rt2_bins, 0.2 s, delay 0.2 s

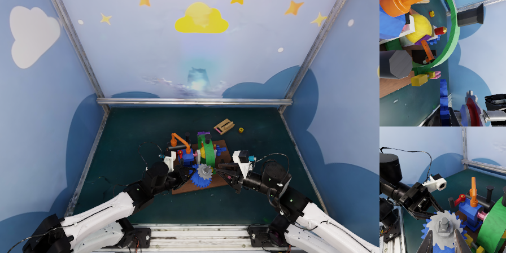R 178 -64 262, 44 89 -14, 87 -46 -19, 24. L 208 33 183, 50 -80 -33, -1 -38 92, 8. Camera -132 60 879, 64 -2 -77, -1 -100 2

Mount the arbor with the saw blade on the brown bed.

0 127 127 131 130 126 127 188 128 128 128 128 128 128 255
